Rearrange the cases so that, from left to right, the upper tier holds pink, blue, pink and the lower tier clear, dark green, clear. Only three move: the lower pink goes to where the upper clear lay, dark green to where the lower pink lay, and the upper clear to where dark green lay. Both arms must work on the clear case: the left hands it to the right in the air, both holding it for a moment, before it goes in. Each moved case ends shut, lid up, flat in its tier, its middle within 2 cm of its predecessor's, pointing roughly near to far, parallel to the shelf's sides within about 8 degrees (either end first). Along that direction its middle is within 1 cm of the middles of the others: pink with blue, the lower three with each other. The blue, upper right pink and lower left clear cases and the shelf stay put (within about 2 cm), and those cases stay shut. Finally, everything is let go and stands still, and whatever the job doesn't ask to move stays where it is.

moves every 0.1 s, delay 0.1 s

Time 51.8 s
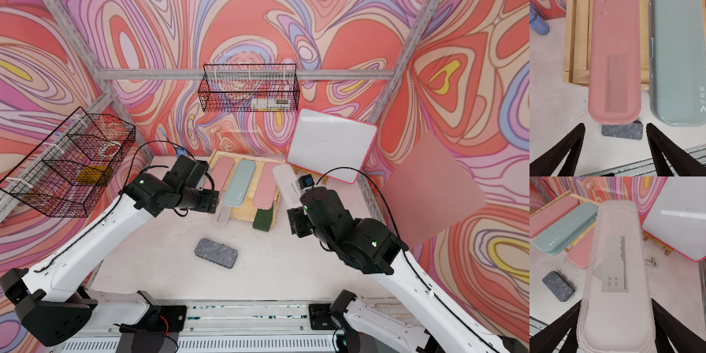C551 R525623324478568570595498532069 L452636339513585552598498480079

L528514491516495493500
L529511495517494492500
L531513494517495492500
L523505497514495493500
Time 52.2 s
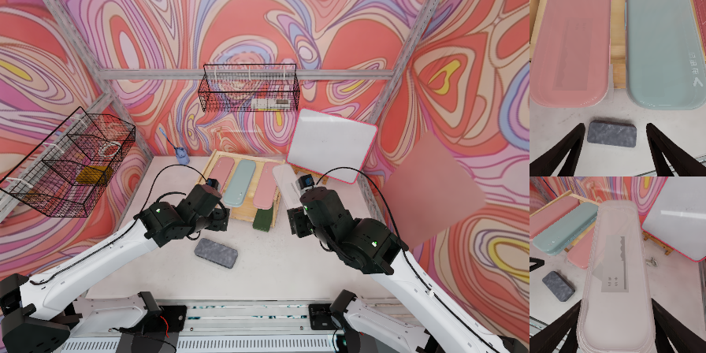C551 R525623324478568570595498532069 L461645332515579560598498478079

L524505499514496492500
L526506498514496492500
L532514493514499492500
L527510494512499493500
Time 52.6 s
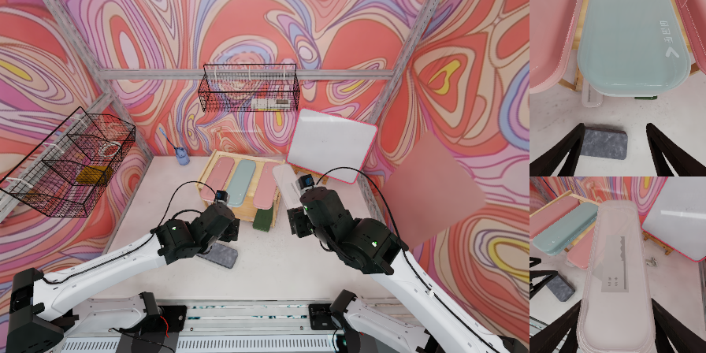C551 R525623324478568570595498532069 L469651328518572567597496478079

L526514500511498495506
L527519504509498496506
L530528503508499498500
L524523502507499498500
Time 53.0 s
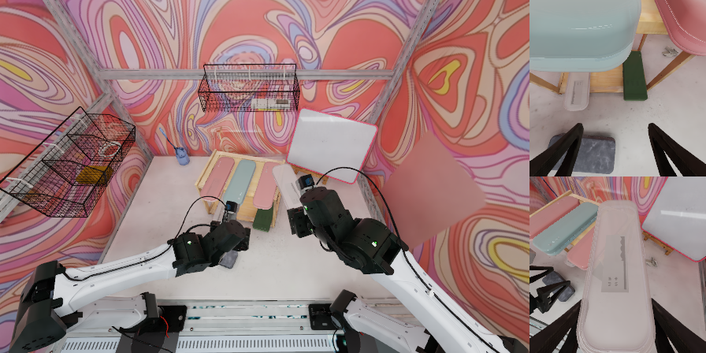C551 R525623324478568570595498532069 L477657326522566572597495475084

L523523504507499498500
L523523507507499498500
L520521507506499499500
L518522506505499500500
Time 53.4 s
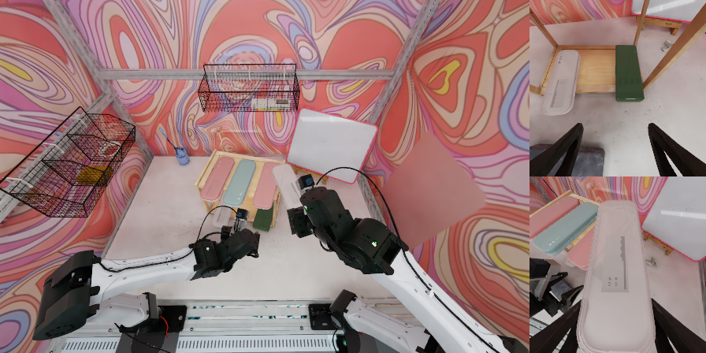C551 R525623324478568570595498532069 L484667327522564574597497474084

L516518506506499500500
L512513505505499499500
L511513504505499500500
L509512503504499501500
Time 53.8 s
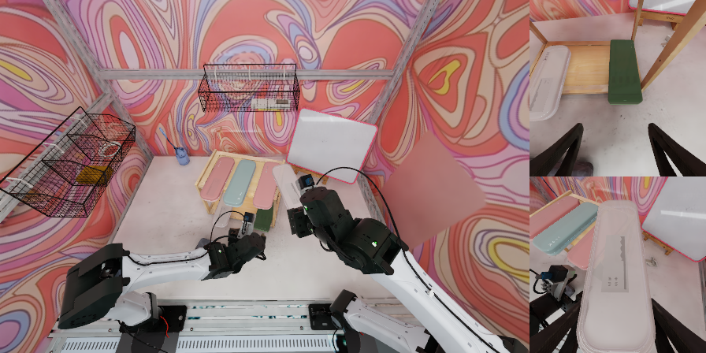C551 R525623324478568570595498532069 L488673329522562575597497474084

L508510503504499501500
L508510502504500501500
L508507503504500500500
L508505502504500500500
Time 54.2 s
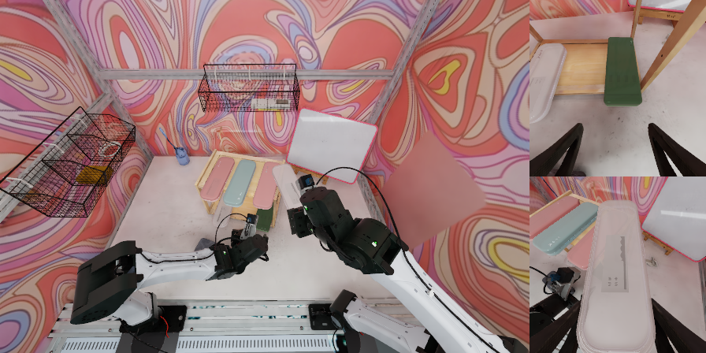C551 R525623324478568570595498532069 L490676329522561576597497474084

L506508501503500502505
L505509501503500502505
L505509501503500502500
L506509501503500502500
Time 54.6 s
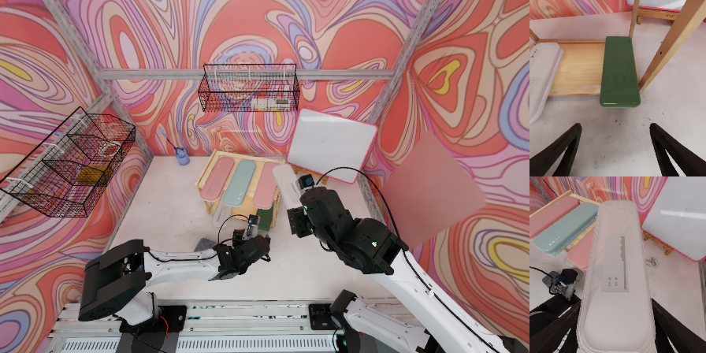C551 R525623324478568570595498532069 L491678330522560577597498474088

L505507500503500502500
L504505500503500502500
L503502500503500502500
L502501500
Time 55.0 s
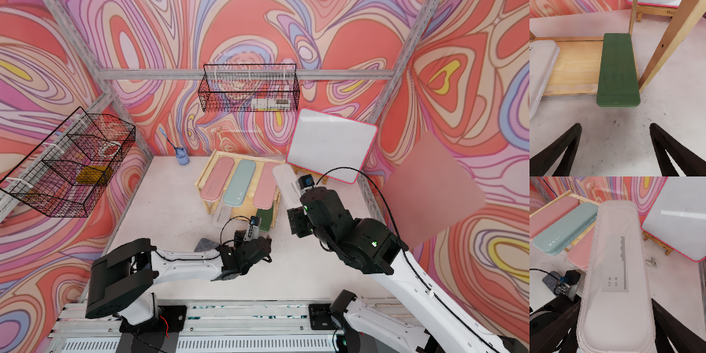C551 R525623324478568570595498532069 L492680330522560577597498474088

L502501500
L502501500
L501501499
hold
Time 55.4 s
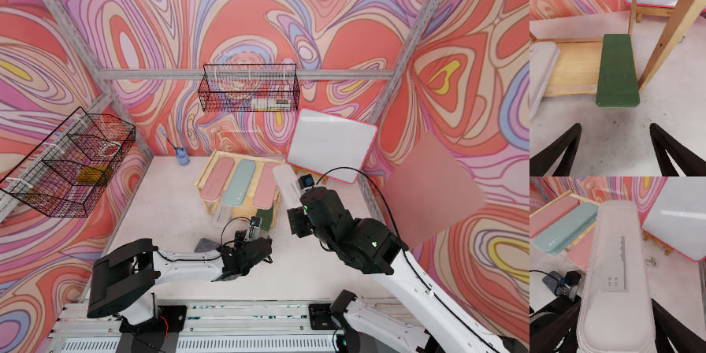C551 R525623324478568570595498532069 L493680330521559578597500474088

hold
hold
hold
hold
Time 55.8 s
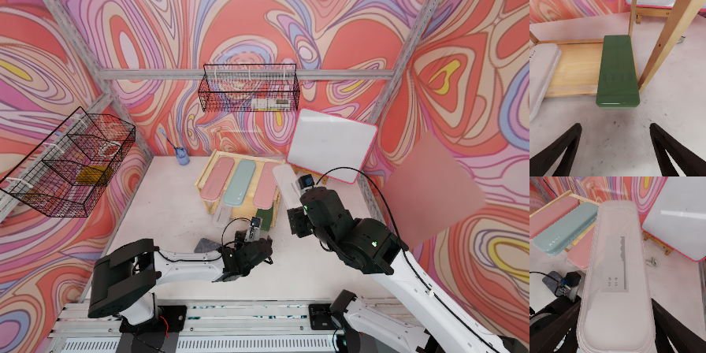C551 R525623324478568570595498532069 L493680330521558579597501474088

hold
L506502506500501499500
L510503513501502498500
L511506520500501499500
L511507522
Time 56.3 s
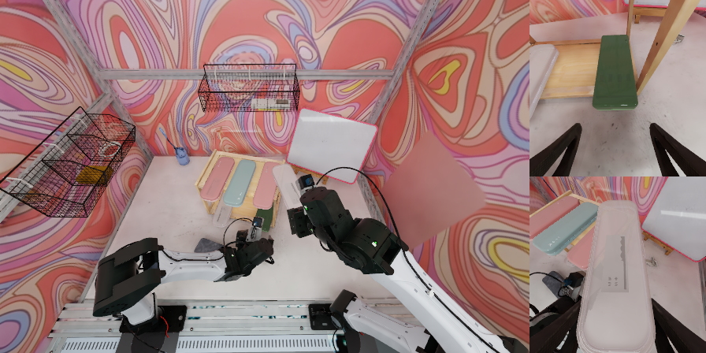C551 R525623324478568570595498532069 L494681331521558579596502473088

L508504518
L506505514
L506505512
L505504511
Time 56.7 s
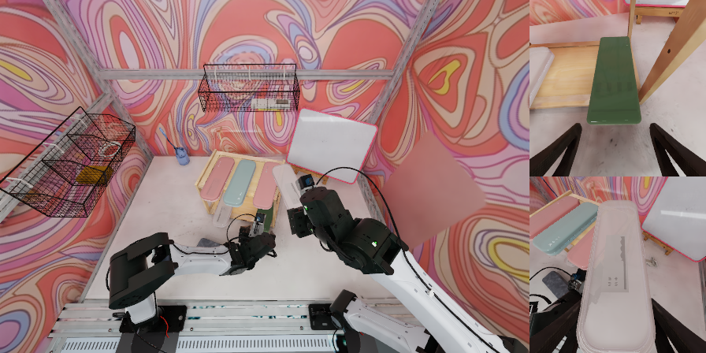C551 R525623324478568570595498532069 L496683336520557580597502474088

L505504511
L505503510
L506503509
L505503509
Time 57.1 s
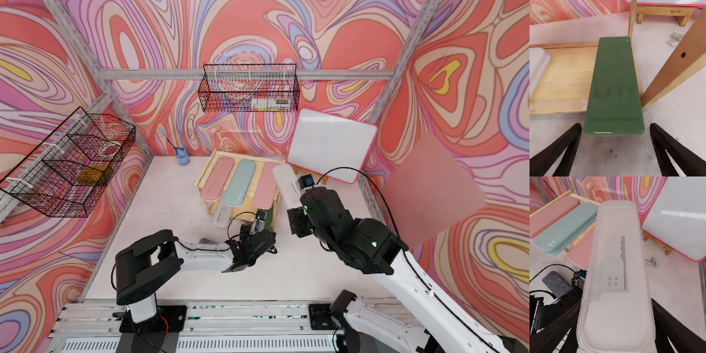C551 R525623324478568570595498532069 L496685339520557580597502474088

L504503509498501498500
L504504510
L503504510
L503503507
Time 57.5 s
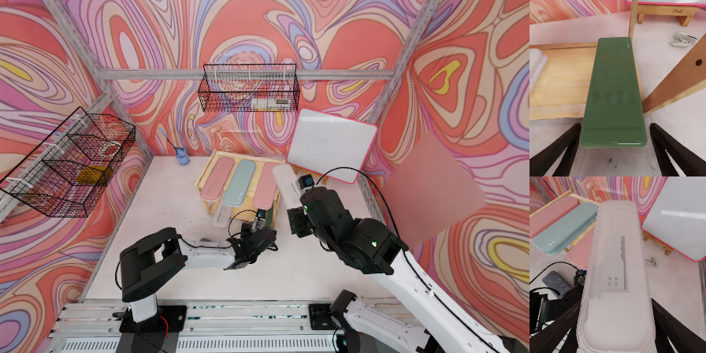C551 R525623324478568570595498532069 L497686342520557580597502474088

L502502504
L503500503
L503500503
L503501503
L502500503
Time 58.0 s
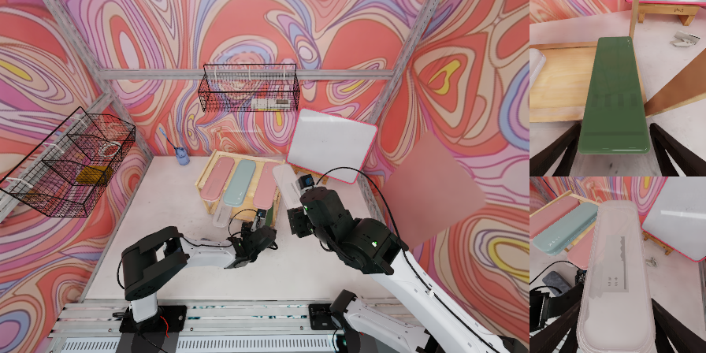C551 R525623324478568570595498532069 L497686342520557579597502474088

L502500502
hold
hold
hold
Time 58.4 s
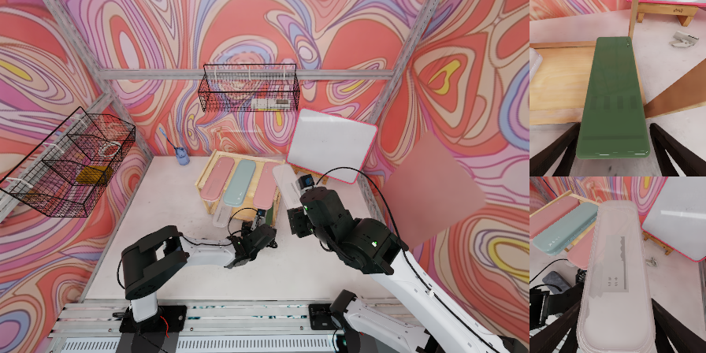C551 R525623324478568570595498532069 L497686343522558578596500473088

hold
hold
hold
L499500500501499501460
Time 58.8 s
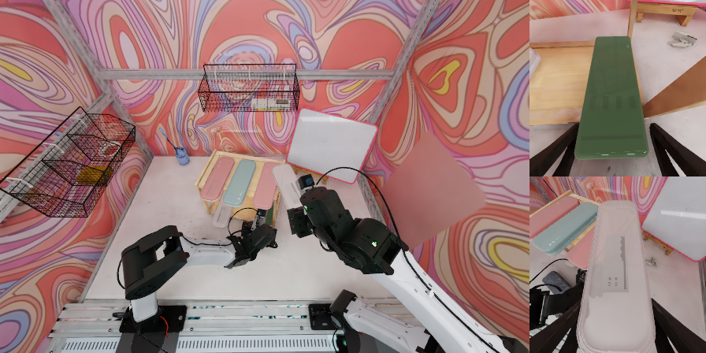C551 R525623324478568570595498532069 L498686343522558578596500473088

L499500500501499501460
L499500500500499501460
L499500500500499501460
L499500500500499501460
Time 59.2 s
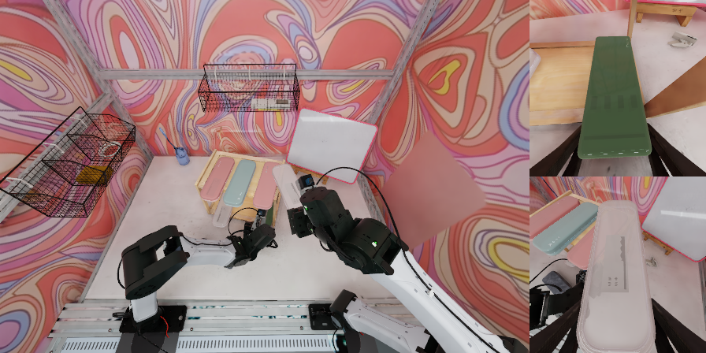C551 R525623324478568570595498532069 L498686343522558578596500473071

hold
L495494499
L491488497500500500490
L477487499
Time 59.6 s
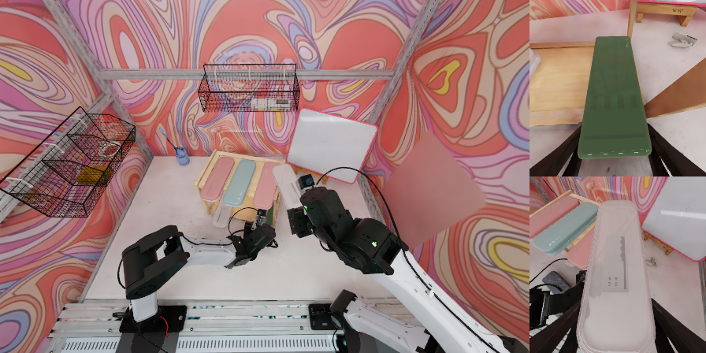C551 R525623324478568570595498532069 L498686343522558578596500473071

L463486499499499499490
L456487501
L462488502500499498490
L479489500
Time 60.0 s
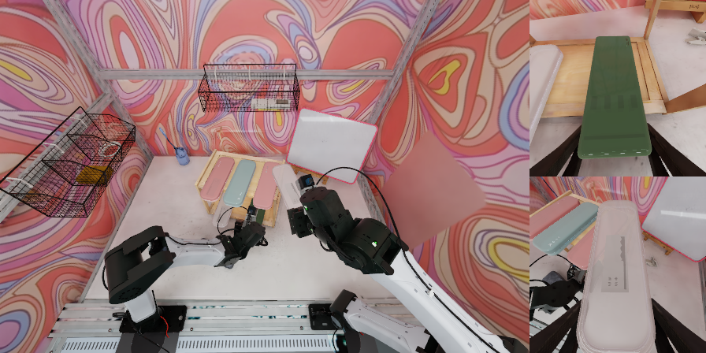C551 R525623324478568570595498532069 L486685343517560578597502477071

L487489500501501496490
L489488500501502495490
L490487501501501495490
L490488501502501495490
